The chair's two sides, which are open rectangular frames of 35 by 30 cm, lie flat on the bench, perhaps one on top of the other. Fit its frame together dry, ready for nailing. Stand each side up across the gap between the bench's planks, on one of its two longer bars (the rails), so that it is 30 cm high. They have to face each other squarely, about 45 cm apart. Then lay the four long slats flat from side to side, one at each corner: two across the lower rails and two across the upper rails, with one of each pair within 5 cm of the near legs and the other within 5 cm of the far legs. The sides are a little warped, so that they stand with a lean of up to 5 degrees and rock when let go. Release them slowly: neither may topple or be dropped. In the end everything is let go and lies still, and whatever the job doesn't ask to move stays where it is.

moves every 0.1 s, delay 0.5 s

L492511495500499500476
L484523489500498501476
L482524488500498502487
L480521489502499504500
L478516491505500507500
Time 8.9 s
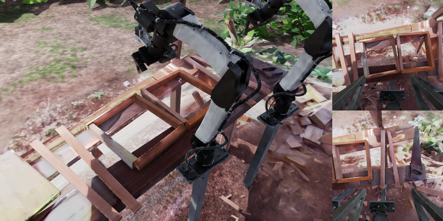C543 R596627518473589538580498560094 L484625439473588539580498560094

L475520489505500507500
L481513495505502506500
L480513497505503507500
L479515496506502507500
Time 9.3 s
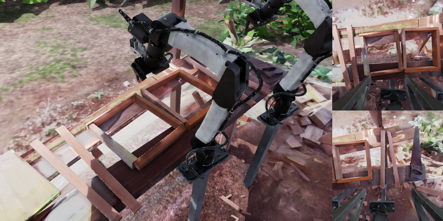C543 R596627518473589538580498560094 L480634434475591533577498564071

L477523491505501506500
L481514495505502506500
L480513496506502507500
L477516495506502507500
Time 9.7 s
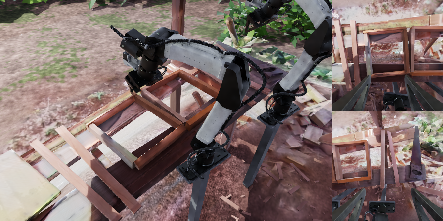C543 R596627518473589538580498560094 L473643429471591531574501567071

L475524490505501506500
L480516495505502506500
L478518497505503506500
L476522495504502506500
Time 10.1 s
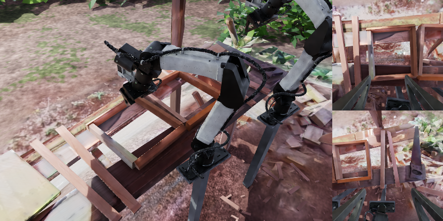C543 R596627518473589538580498560094 L468652424469590530572502569071

L474529490504501505500
L479522494504502504500
L478519495504502505500
L478517496504503506500
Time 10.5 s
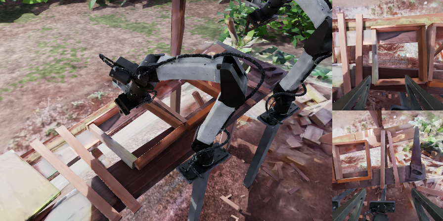C543 R596627518473589538580498560094 L463659420466589529570503572071

L479521494504502506500
L482519495504502504500
L484514497504502505500
L485509499504503505500
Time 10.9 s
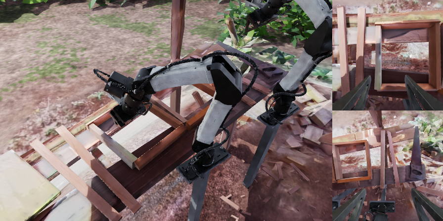C543 R596627518473589538580498560094 L457669415464589528568504573071

L488508500504503504500
L490507500504503503500
L492507501504503503500
L493507501504502502500
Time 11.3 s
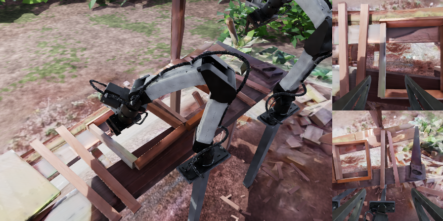C543 R596627518473589538580498560094 L453676411462588528567505574071

L494507501503502502500
L494507501503502502500
L495506501503502502500
L496504502503503501500
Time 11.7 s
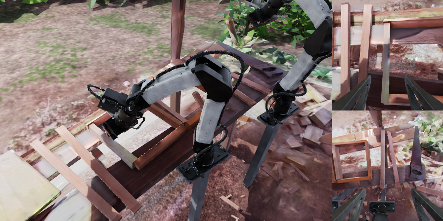C543 R596627518473589538580498560094 L449679409459587528566507575071

L497502503503503501500
L498501504504503501500
L498499504504503501500
L499500504504503501500
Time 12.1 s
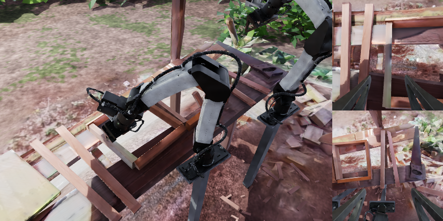C543 R596627518473589538580498560094 L448681408458586528566508575071

L500501504503502500500
L500501503
L501501502
hold
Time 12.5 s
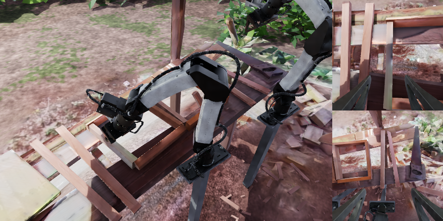C543 R596627518473589538580498560094 L447682408457586528566508575071

hold
hold
hold
L491511504
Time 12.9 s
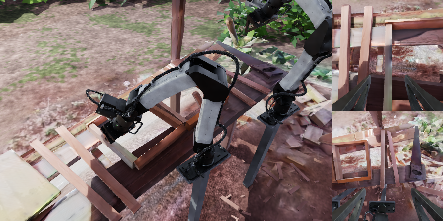C543 R596627518473589538580498560094 L447682409458585532567506574071

L483523509
L483522509
L482524510
L480521510500499503500
L482518509500499503500
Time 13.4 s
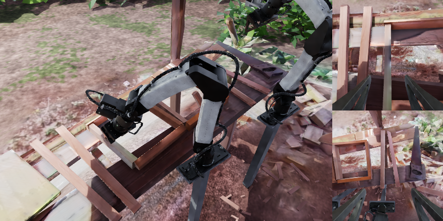C543 R596627518473589538580498560094 L447682409458585532567505574071

L488520506
L492516503500498502500
L494516503500497502500
L496516502
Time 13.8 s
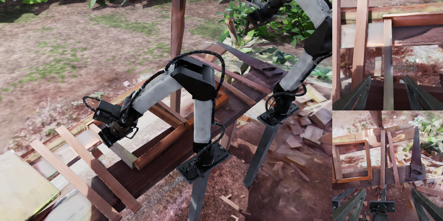C543 R596627518473589538580498560094 L443691411460586533569504573071

L496513502
L496510502
L496509502
L498510502
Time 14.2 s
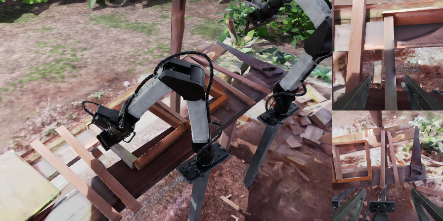C543 R596627518473589538580498560094 L440698412460585533569505572071

L498510502
L499511502
L498507502
L499505502
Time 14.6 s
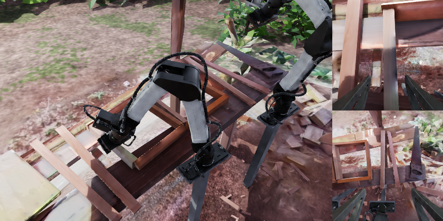C543 R596627518473589538580498560094 L440702412459585533569505572071

L499502502
L499502501
L500502501
L500503501
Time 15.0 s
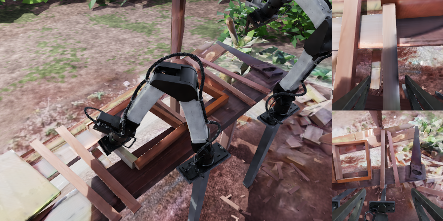C543 R596627518473589538580498560094 L440705412459585533569505572071

L500503501
L500502499
L500501498
L499500498
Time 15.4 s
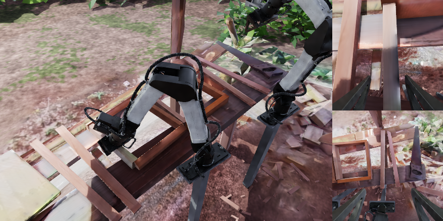C543 R596627518473589538580498560094 L439705413458584533569506572071

hold
hold
hold
hold
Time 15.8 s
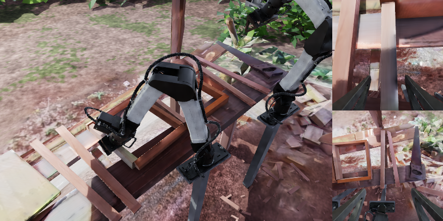C543 R596627518473589538580498560094 L440706413458585533568505573071

hold
L500500500500501500460
L500500500500501500460
L500500500500501500460
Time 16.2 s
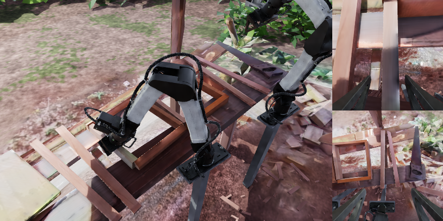C543 R596627518473589538580498560094 L439706413458585532567505574071

L500499499500501501468
L498499498499500501477
L498499498499501501478
L498499498499501501478
L498499498
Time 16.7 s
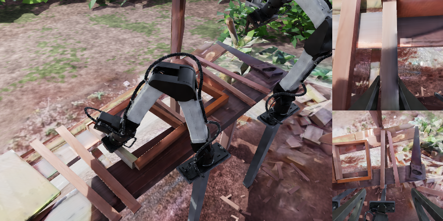C543 R596627518473589538580498560094 L440706413458585532567505574032

L498499498
L498499498
L498499498
L498488498
L498476498
L498460498
L498444498
L498425499499501503490
L498411502501500504490
L501427508505499502490
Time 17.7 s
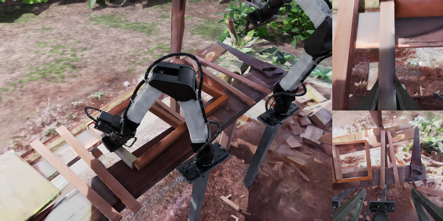C543 R596627518473589538580498560094 L440706414460585533568503574023

L502422513507499505490
L504418515505499507490
L506430515506499506490
L503421517503500512490
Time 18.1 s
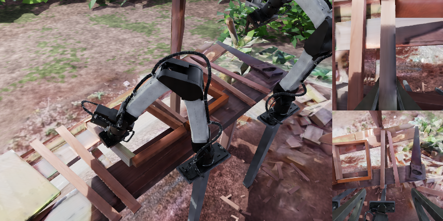C543 R596627518473589538580498560094 L439696410460588526569510572022

L502417519501501517490
L502430518502501514490
L501427517501502518490
L499424515499501521490
